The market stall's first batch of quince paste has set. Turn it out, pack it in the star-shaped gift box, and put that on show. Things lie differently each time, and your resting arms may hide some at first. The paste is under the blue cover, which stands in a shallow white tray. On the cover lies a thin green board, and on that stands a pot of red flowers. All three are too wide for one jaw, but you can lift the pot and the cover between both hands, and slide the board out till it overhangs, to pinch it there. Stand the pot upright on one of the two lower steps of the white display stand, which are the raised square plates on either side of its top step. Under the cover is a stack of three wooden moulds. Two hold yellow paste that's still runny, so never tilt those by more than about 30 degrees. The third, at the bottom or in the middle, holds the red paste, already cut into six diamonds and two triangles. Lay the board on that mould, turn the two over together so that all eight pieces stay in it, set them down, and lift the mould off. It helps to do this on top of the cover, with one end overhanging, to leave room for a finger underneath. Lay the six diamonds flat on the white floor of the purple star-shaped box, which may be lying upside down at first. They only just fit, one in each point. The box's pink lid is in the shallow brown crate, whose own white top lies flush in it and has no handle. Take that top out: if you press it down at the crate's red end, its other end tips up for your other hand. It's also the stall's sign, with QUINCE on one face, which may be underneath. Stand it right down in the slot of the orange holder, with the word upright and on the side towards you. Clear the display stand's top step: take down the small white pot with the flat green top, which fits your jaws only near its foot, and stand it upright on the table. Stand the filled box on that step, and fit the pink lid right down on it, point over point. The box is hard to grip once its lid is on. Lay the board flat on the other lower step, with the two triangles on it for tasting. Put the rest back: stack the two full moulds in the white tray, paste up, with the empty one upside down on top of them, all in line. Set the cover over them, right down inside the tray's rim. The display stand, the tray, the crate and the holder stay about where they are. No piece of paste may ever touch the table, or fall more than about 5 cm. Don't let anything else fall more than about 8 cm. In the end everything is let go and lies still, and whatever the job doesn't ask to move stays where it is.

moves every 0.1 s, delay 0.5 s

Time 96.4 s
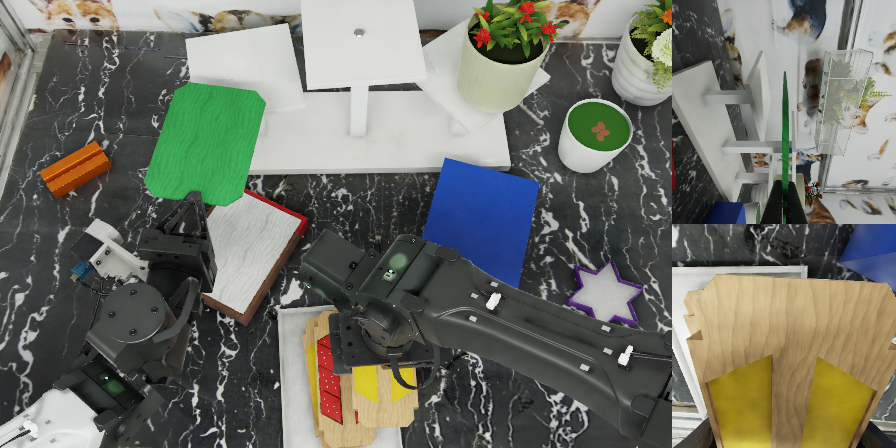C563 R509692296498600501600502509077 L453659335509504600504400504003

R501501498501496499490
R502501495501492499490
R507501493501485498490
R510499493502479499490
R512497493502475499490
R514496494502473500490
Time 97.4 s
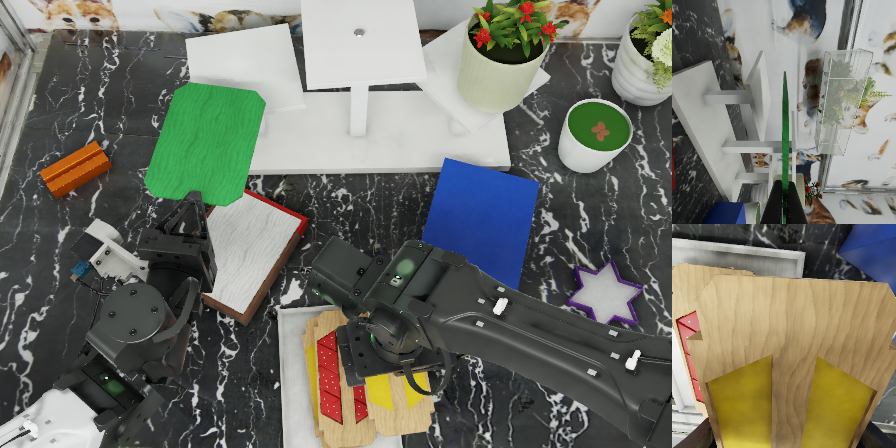C563 R512694294501600500598499522077 L453659335509504600504400504003

R531502501501471499490
R535507499500470499490
R538513496500470500490
R536516497500470501490
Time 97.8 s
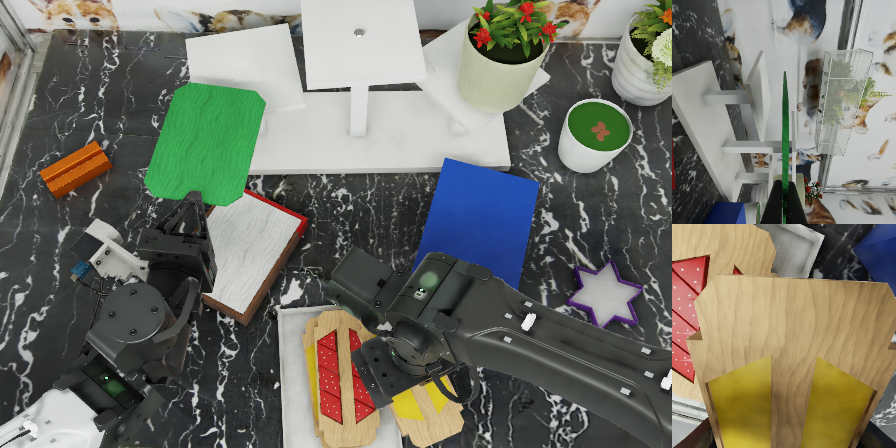C563 R518693291501600500587499550077 L453659335509504600504400504003

R522511499501477502490
R519512500501477502490
R518513501502478503490
R517513501501482502490
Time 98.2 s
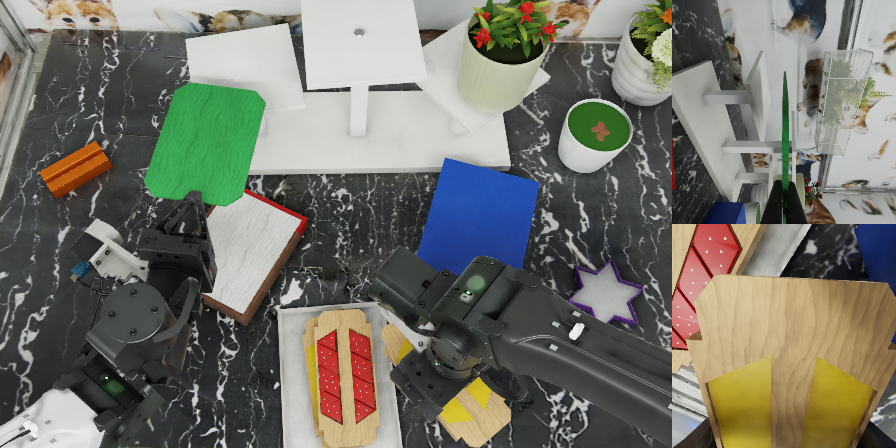C563 R531695289503600498571500570077 L453659335509504600504400504003

R513513501501485502490
R507513503502486502490
R507515502502489502490
R504510503502492502490
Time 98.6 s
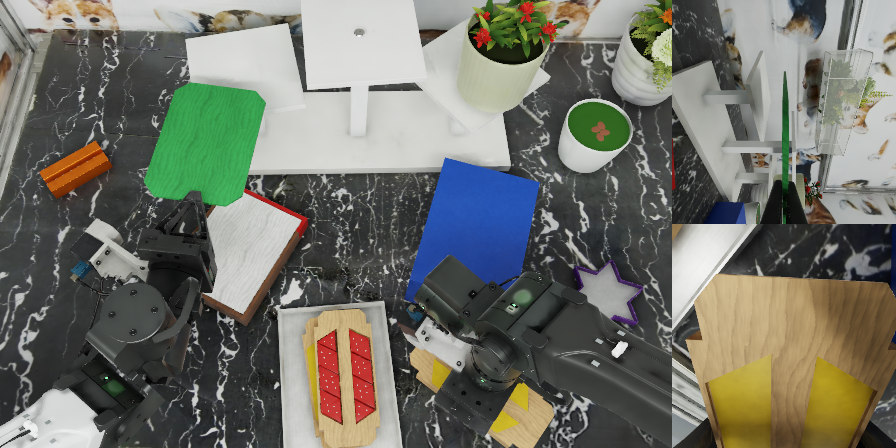C563 R539699288503600497557501582077 L453659335509504600504400504003

R499508505502494502490
R496508506502496502490
R496510505
R497510503
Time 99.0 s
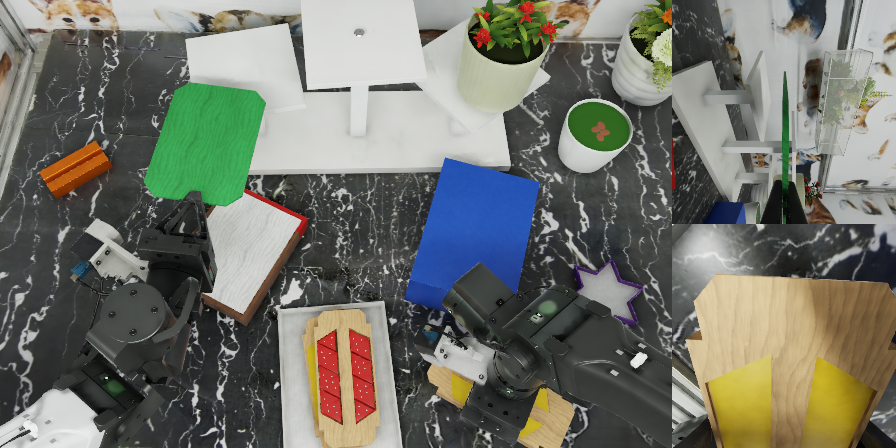C563 R545704286503600497546502589077 L453659335509504600504400504003

R497511503
R498512503
R498511503
R498508502
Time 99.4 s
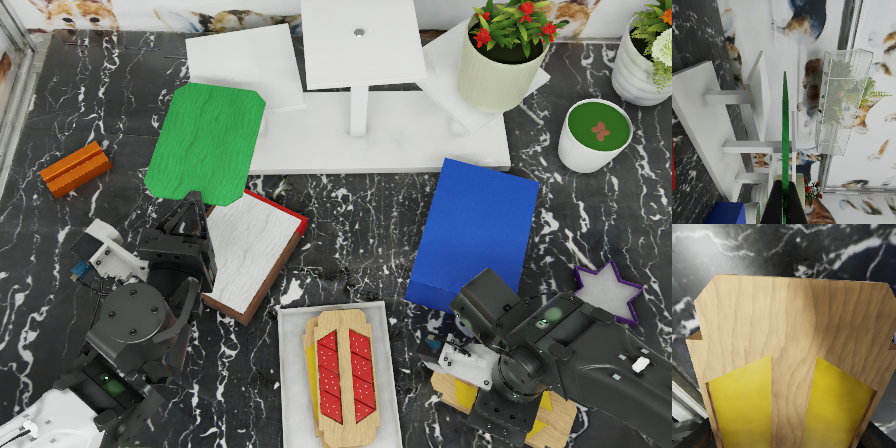C563 R546706286502600498540501591077 L453659335509504600504400504003

R497505503
R498504502
R498504501
R499504501
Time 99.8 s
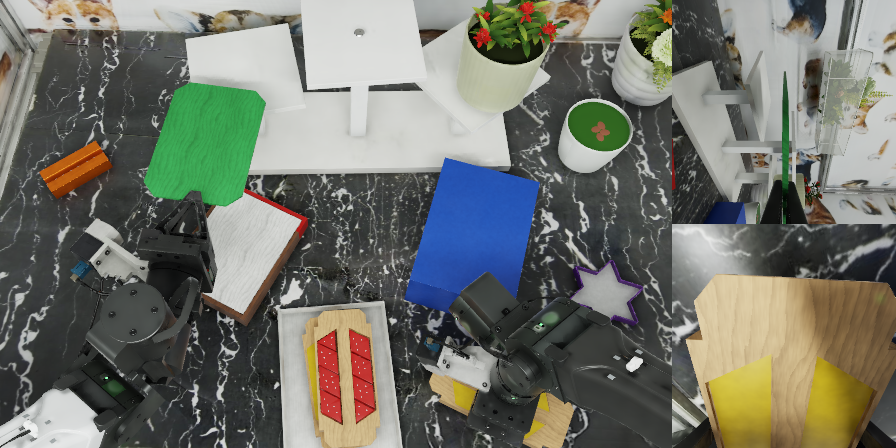C563 R546709287501600498540501592077 L453659335509504600504400504003

R499504501
R499503500
hold
hold
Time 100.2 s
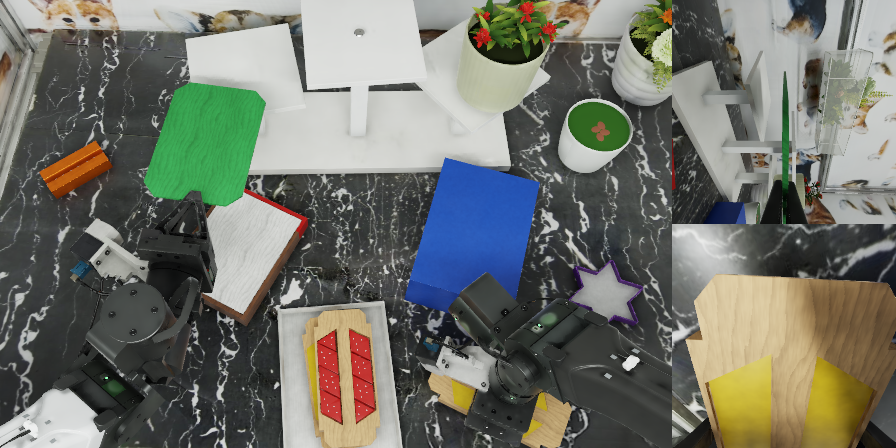C563 R546710287501600499540501592077 L453659335509504600504400504003

hold
R500500500500500500514
R500500500500500499514
R500500500500500500512
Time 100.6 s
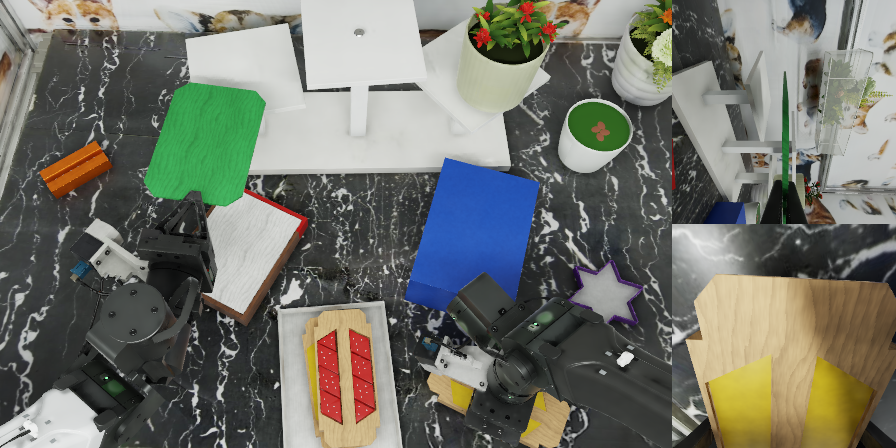C563 R546711287501600498540501592077 L453659335509504600504400504003

hold
hold
hold
hold
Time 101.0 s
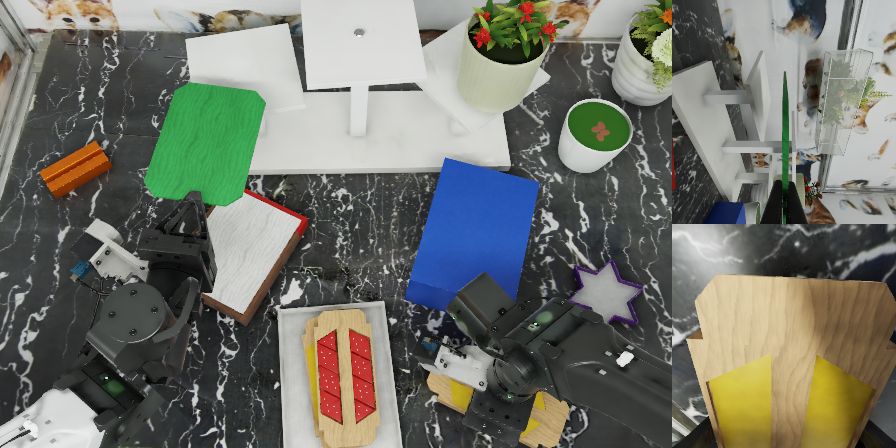C563 R546711287501600499540501592083 L453659335509504600504400504003

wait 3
R499488500
R497477499500501500500
R487468501500507500500
R478464503501512501500
R470468502501519501500
R467474500499524500500
R478485498498520499500
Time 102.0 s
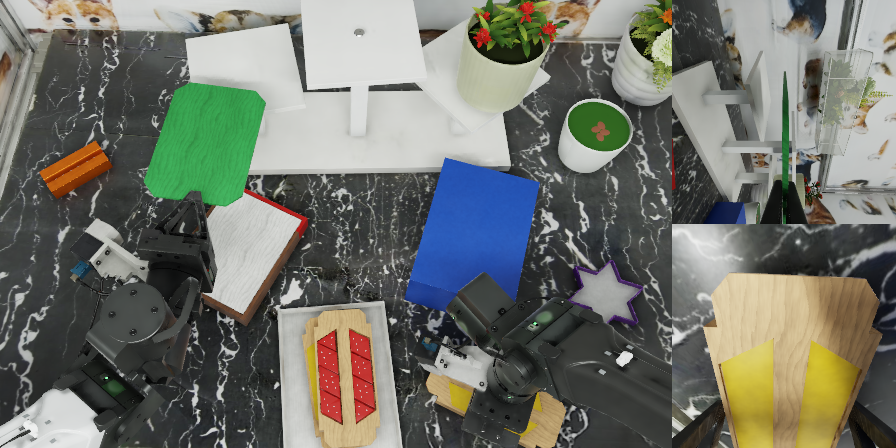C563 R546710287502600498540501592089 L453659335509504600504400504003

R478488499498523500500
R475488500498525500500
R466487502499528501500
R461487504499530502500
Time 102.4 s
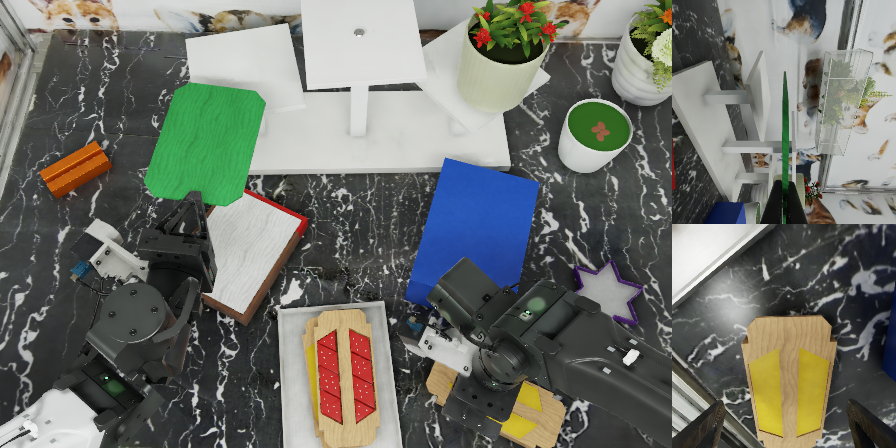C563 R538700290499600502547499588089 L453659335509504600504400504003

R464490503499531502500
R464491503499532502500
R464493502499532502500
R464495502499532502500
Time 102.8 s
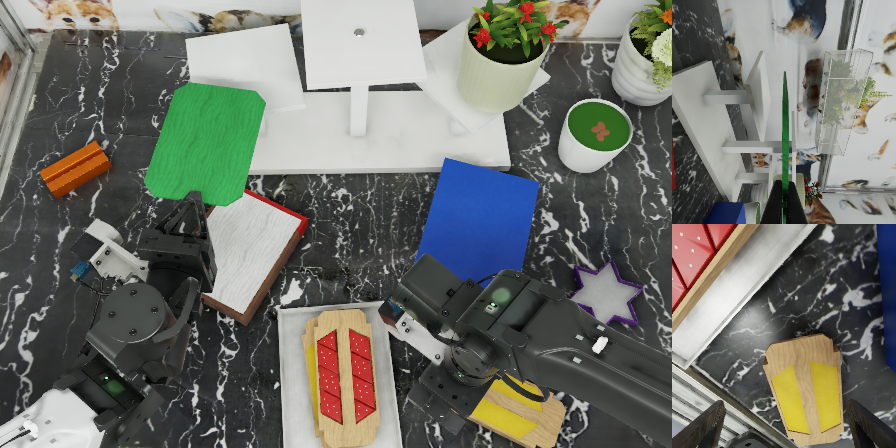C563 R529696290499600501564500577089 L453659335509504600504400504003

R465497501499531502500
R466498500500530502500
R476498500500523501500
R478499501500521501500
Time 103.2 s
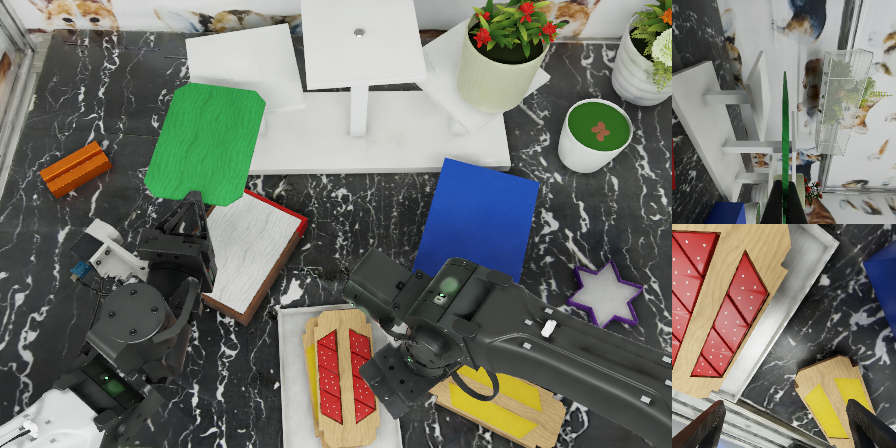C563 R517694292498600502582501557089 L453659335509504600504400504003

R480500502500519502500
R479501502500518501500
R484501501501513501500
R487502502501510501500
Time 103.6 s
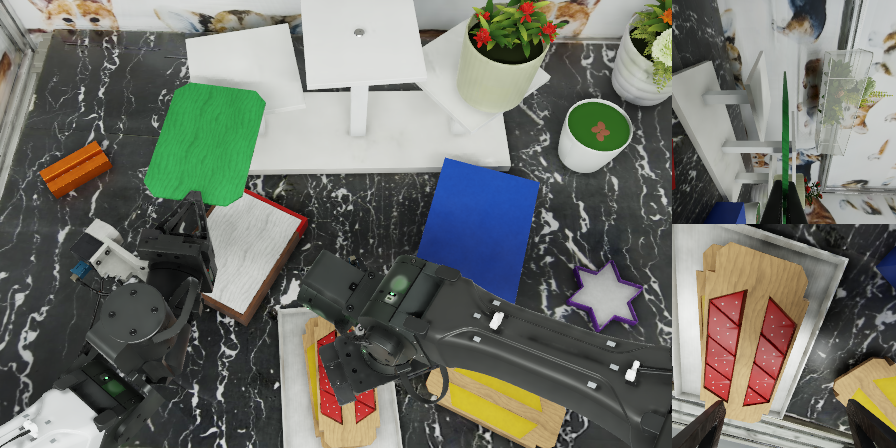C563 R507694292497600502594502534089 L453659335509504600504400504003

R491504502501507501500
R491506503502505501500
R491508503502504502500
R492508503502504501500
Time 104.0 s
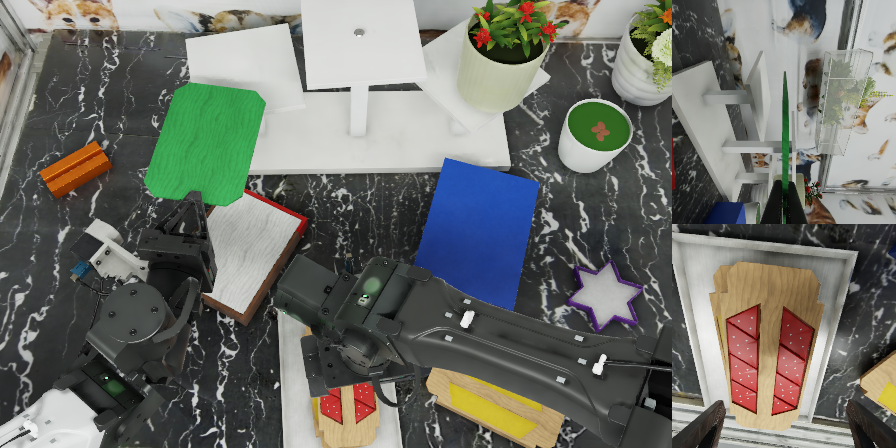C563 R502695292497600502598503518089 L453659335509504600504400504003

R494510503501504501500
R496510502501503499500
R498508501
R498505501
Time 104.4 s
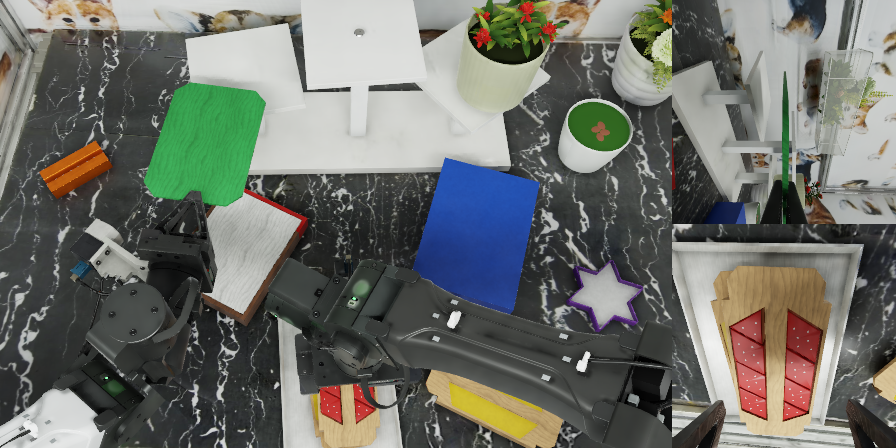C563 R500696292497600502599503511089 L453659335509504600504400504003

R499503501
R499503501
R499503501
R499503501
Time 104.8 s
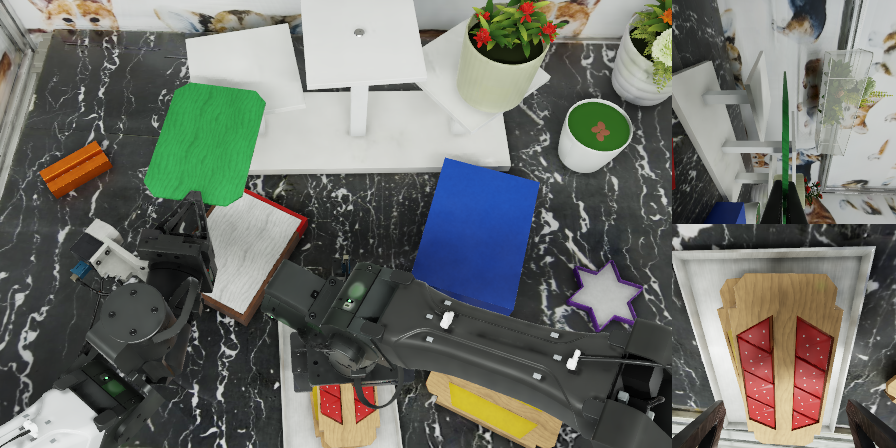C563 R498698292495600502600504509089 L453659335509504600504400504003

R500502502
hold
hold
hold
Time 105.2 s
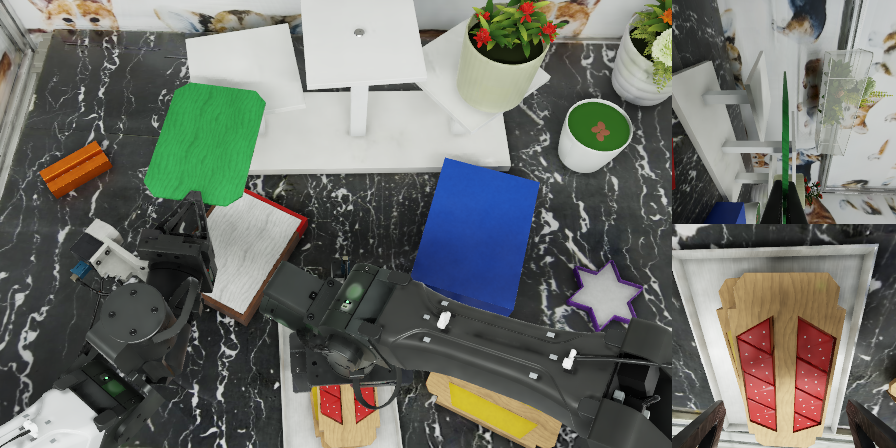C563 R498699292496600502600504508089 L453659335509504600504400504003

hold
hold
R500505500
R500509500499500499500
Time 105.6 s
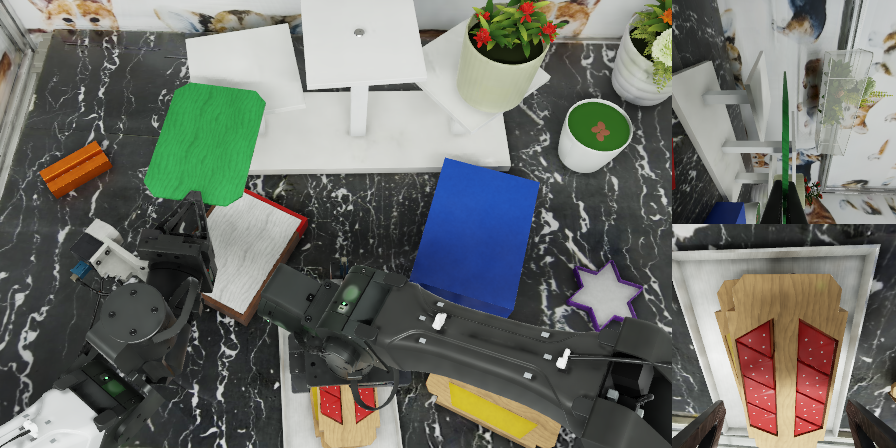C563 R498699293496600503600503508089 L453659335509504600504400504003

R500511500498500498500
R501510500
R501508500
R500507500499500499500
R500509499
R500511499498500497500
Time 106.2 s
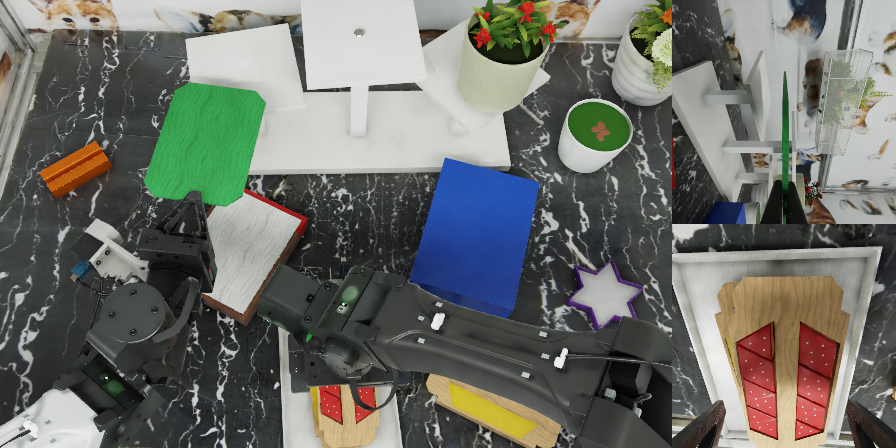C563 R497700293497600503600503508089 L453659335509504600504400504003

R501508500
R501504500
hold
R499498501
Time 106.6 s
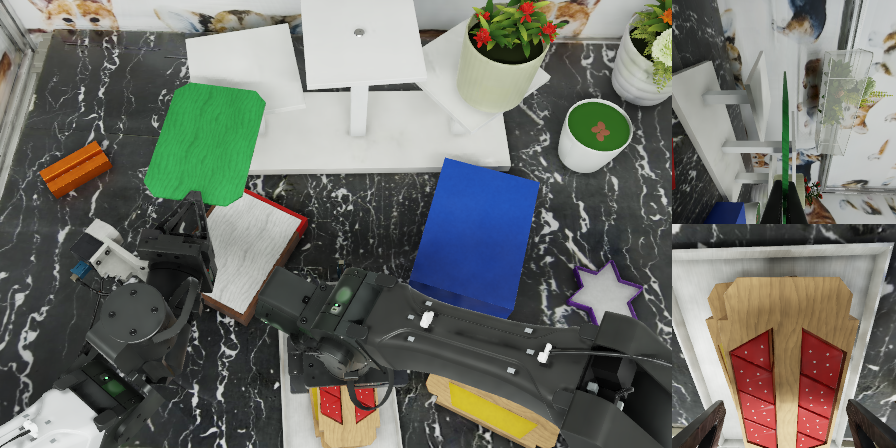C563 R497703293498600502600502508089 L453659335509504600504400504003

R499498501
R499498501
R499498500
R499498500
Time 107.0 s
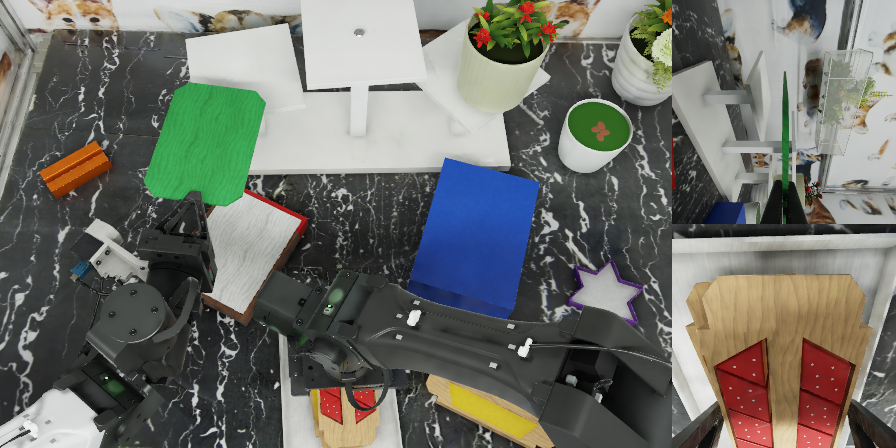C563 R498706293501600501600499508089 L453659335509504600504400504003

R499498500
R499498500
R499498500
hold
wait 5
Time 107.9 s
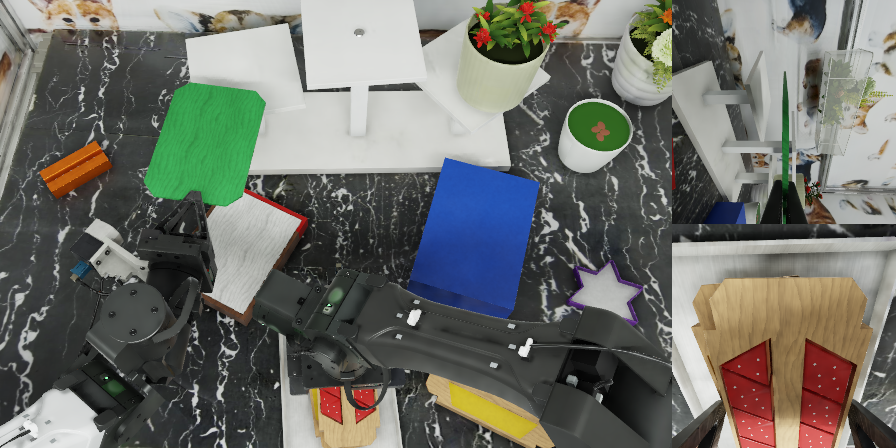C563 R497705293500600501600500508089 L453659335509504600504400504003

R500500499500500501470
R500500499500500501470
R500500499500500501483
R500500499500500501485
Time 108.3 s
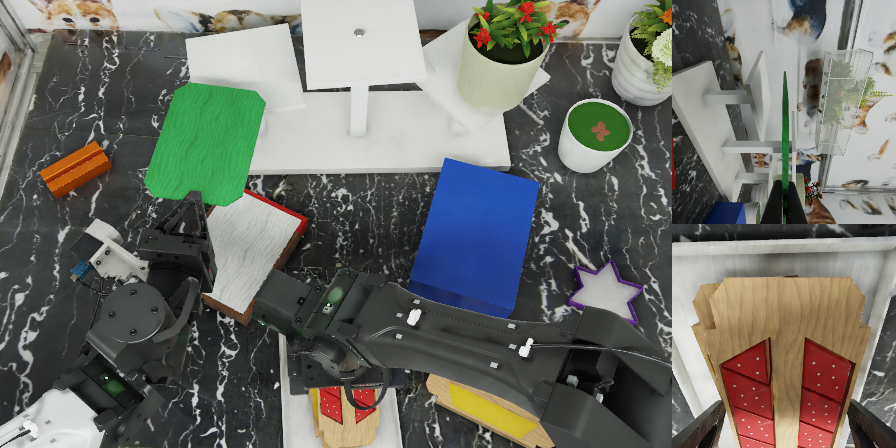C563 R497705293501600501600499508089 L453659335509504600504400504003

R500500500500500501485
R500500500500500501485
R502488501
R504476502500501500490
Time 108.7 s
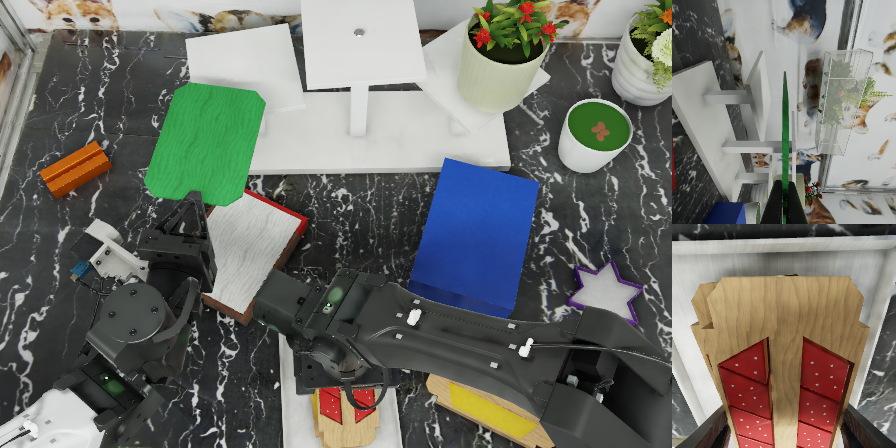C563 R497705293501600501600499508075 L453659335509504600504400504003

R517461507500505499490
R529447513501508499490
R542442522501512499490
R550443527500514498490
R548458529498514497490
R543470528497512497490
R537478525496509498490
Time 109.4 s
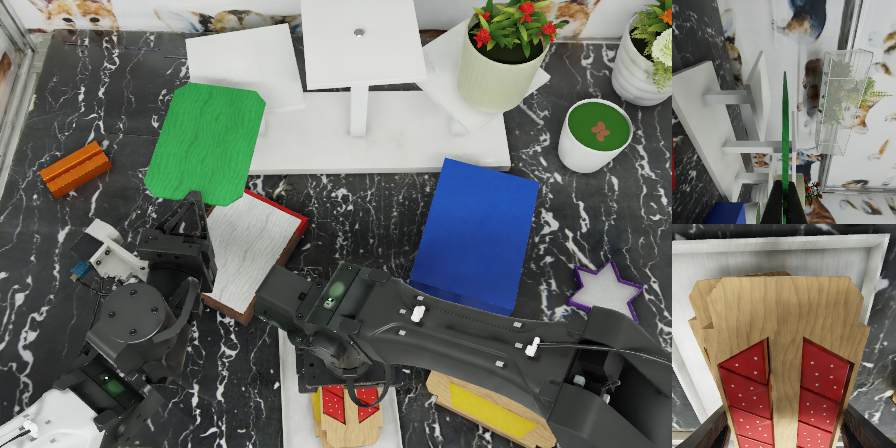C563 R500701293502600500600498506075 L453659335509504600504400504003

R524483515497505499490
R521485519499505501490
R521489524499506501490
R525490531499508502490
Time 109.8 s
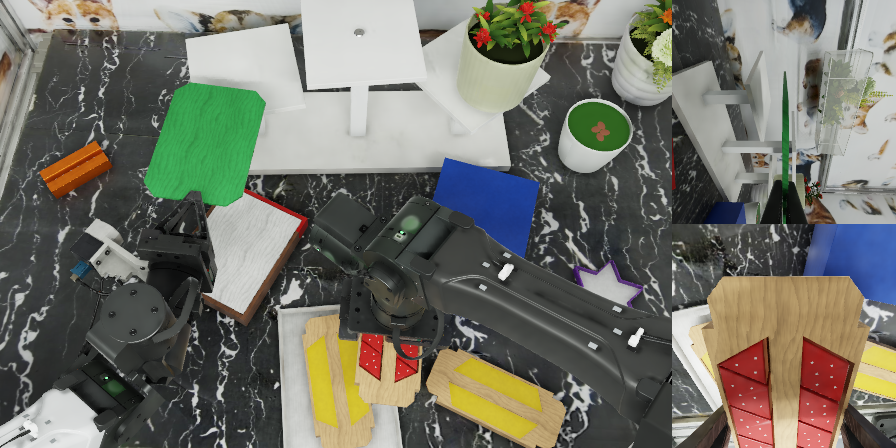C563 R513687303501600500599499488075 L453659335509504600504400504003

R520491526500506501490
R520497524500506499490
R521501523501506498490
R524501526502508498490
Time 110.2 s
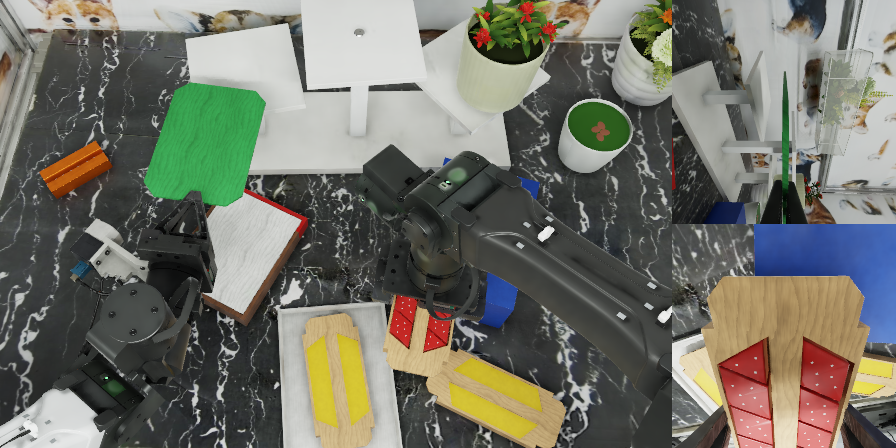C563 R522683310502600497597498478075 L453659335509504600504400504003

R520500522502506498490
R515503521503505499490
R511506520503503499490
R510508520503503499490
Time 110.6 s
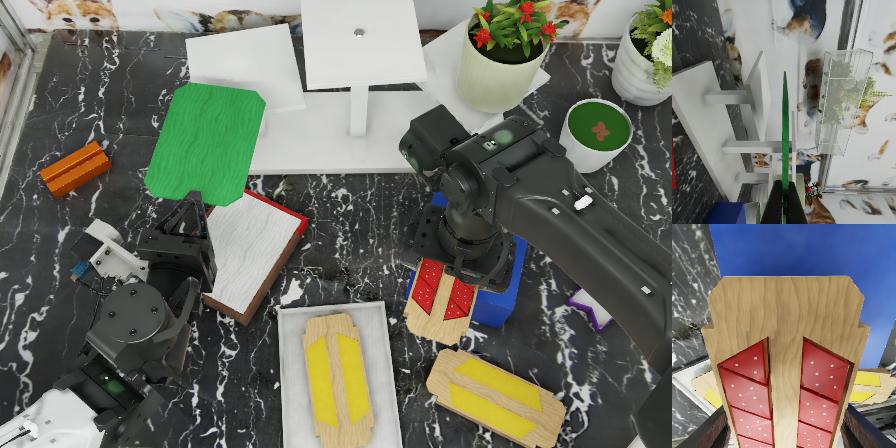C563 R529681319499600498595500468075 L453659335509504600504400504003

R509508516503503498490
R506510511502501498490
R503512506
R503514504
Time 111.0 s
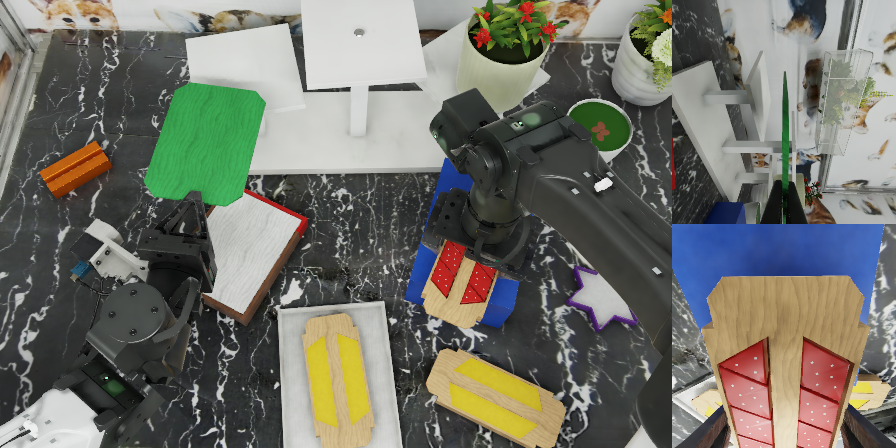C563 R535682324499600498591500460075 L453659335509504600504400504003

R504513504
R503513504
R503513505
R503512504
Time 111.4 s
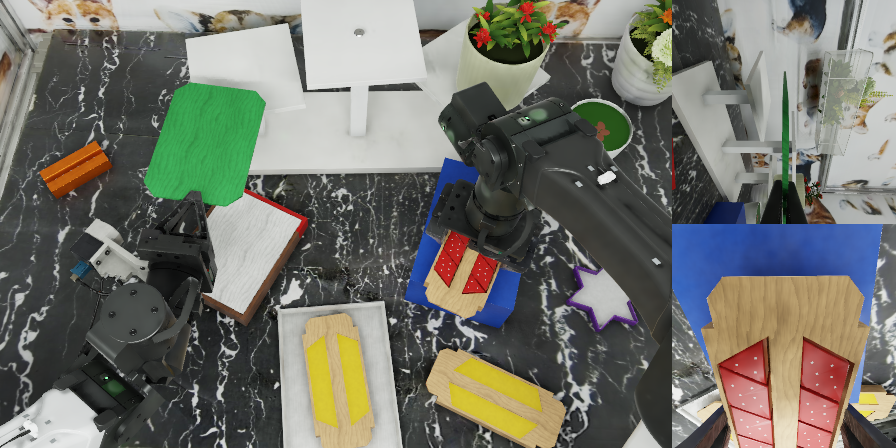C563 R537685327499600500590501457075 L453659335509504600504400504003

R503509504
R504506504
R504505504
R504505503
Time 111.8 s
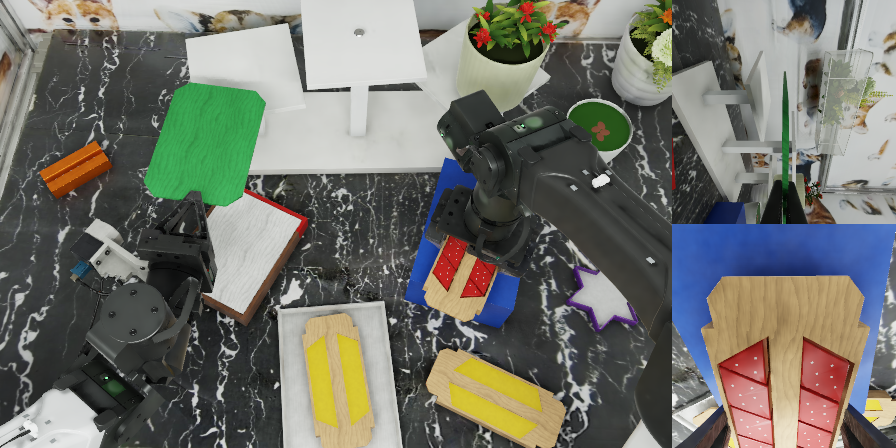C563 R537687327499600500590501457075 L453659335509504600504400504003

R504505503
R504504502
R503502502
R502501501
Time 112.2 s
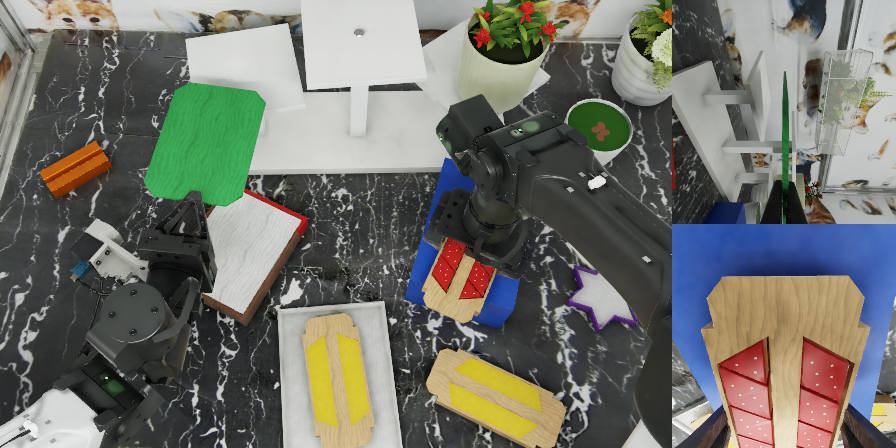C563 R537689327499600500590502457075 L453659335509504600504400504003

hold
hold
hold
hold
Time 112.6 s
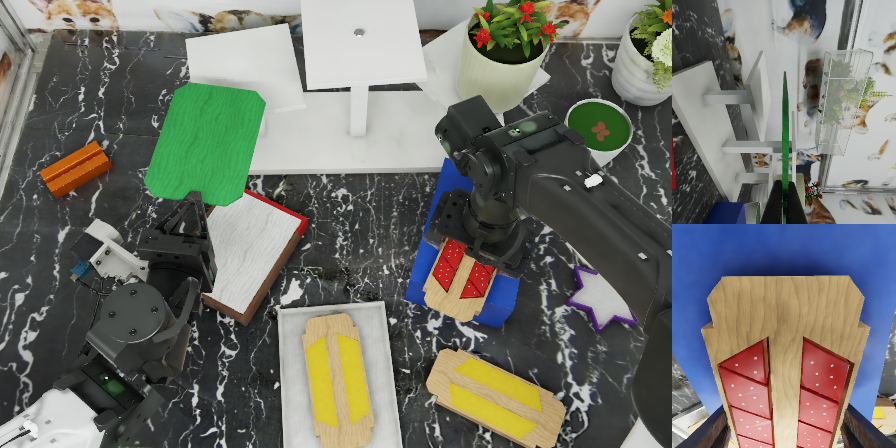C563 R538690328500600500590500457075 L453659335509504600504400504003

R500500500500500500516
R500500500500500500516
R500500500500500500513
hold
hold
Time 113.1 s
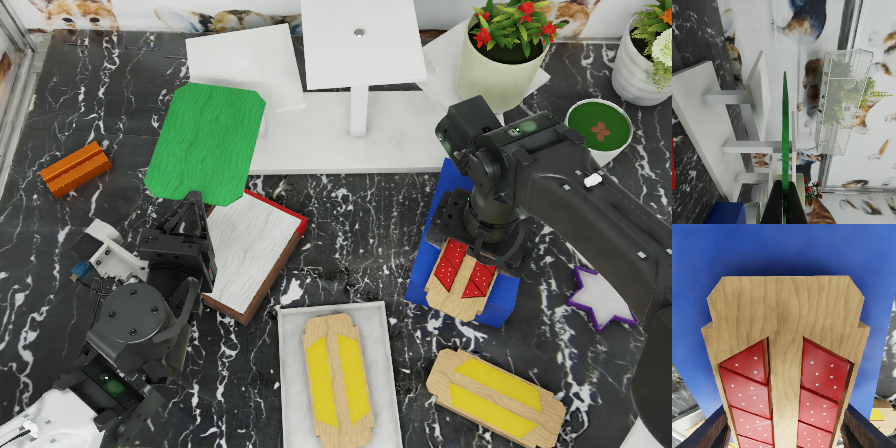C563 R538690328501600501590499457075 L453659335509504600504400504003

hold
hold
hold
hold
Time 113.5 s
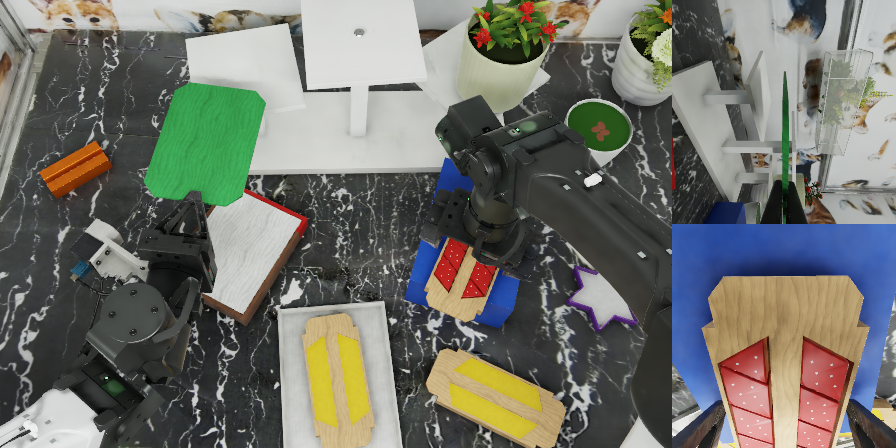C563 R538690328501600500590499457089 L453659335509504600504400504003

hold
R500489499
R500478498500498500500
R501473494501492501500
R502472489502486501500
R505476481502480501500
R506475477503476502500
R508478472502473502500
R509482469501471502500
R508487466500470501500
R508489464500470502500
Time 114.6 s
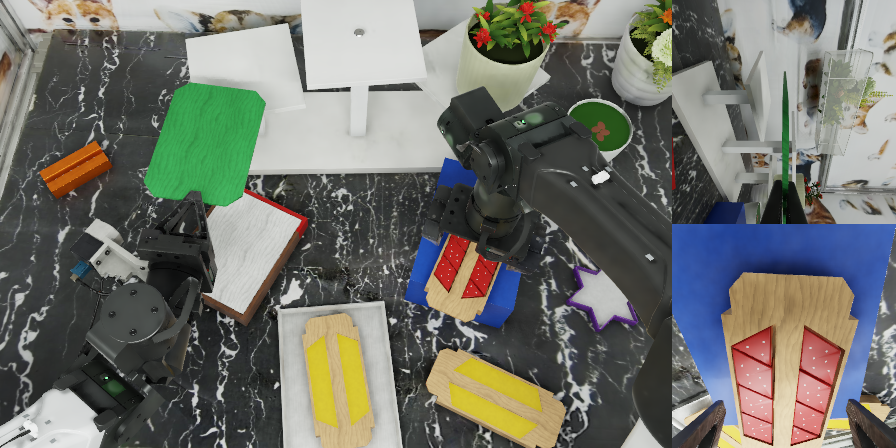C563 R538686328501600501593500464089 L453659335509504600504400504003

R506491463500469502500
R505492463500469503500
R503496464500469502500
R503500465500469502500
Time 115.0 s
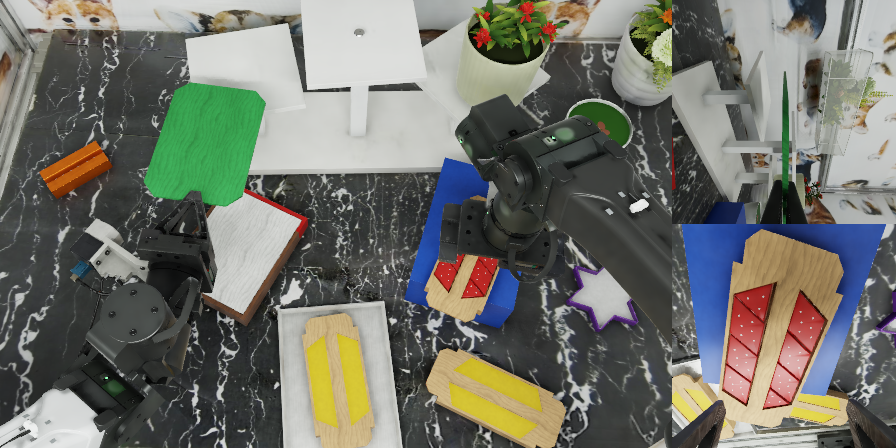C563 R541680321500600504599501487089 L453659335509504600504400504003

R501505466500469502500
R500507468500469503500
R498510471501470503500
R496512475502470503500
